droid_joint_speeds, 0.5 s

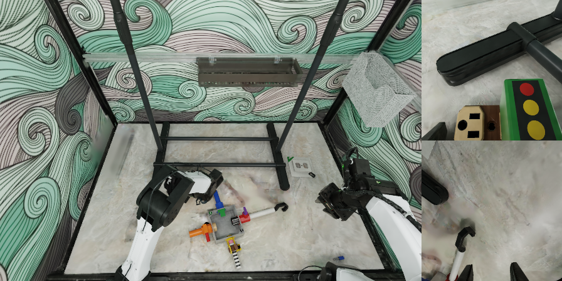R joints -8 68 53 -64 -6 46, 227 -323 142, 24 8 -97, -79 -57 -24, 31. L joints -35 129 73 -44 -61 -101, 370 217 16, 45 74 -49, 86 -51 2, 76. Camera -52 74 844, 63 -1 -78, -1 -100 1

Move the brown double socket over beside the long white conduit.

[0.00, 0.00, 0.00, 0.00, 0.00, 0.00, 0.67, 0.00, -0.01, 0.00, 0.01, 0.01, 0.01, 0.63]
